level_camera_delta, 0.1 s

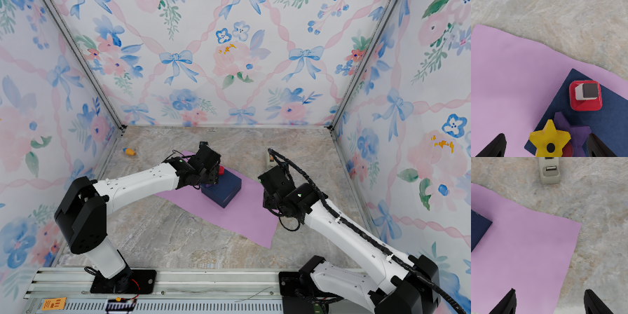R 148 656 354, 6 82 56, 99 0 -10, 58. L -112 688 472, 5 79 61, 100 0 -8, 72. Camera 822, 0 78 62, 100 -1 0

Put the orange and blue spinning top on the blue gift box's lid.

R500500500500500500501 L455463519511482496499
